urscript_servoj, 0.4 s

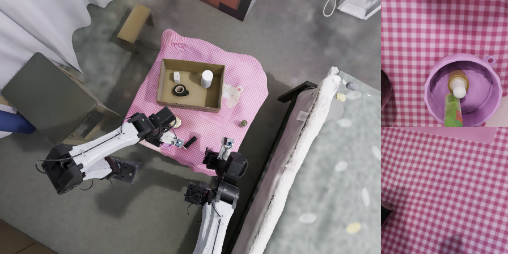R joints -5 44 24 -38 -19 -2, 211 -194 90, 53 28 -80, 12 -96 -26, 77. L joints -37 88 57 -53 8 62, 208 44 79, 0 -18 -98, -99 16 -3, 25. Camera 154 -94 930, 15 4 -99, 29 -96 0
servoj([-0.0861, 0.7608, 0.4254, -0.6678, -0.3258, -0.0379]) # right
rq_move(48) # right
servoj([-0.6456, 1.5373, 0.9991, -0.9240, 0.1449, 1.0775]) # left
rq_move(188) # left

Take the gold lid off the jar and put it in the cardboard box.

rq_move(45) # right
servoj([-0.2648, 1.4391, 0.7904, -0.5738, 0.6589, 1.1047]) # left
rq_move(190) # left
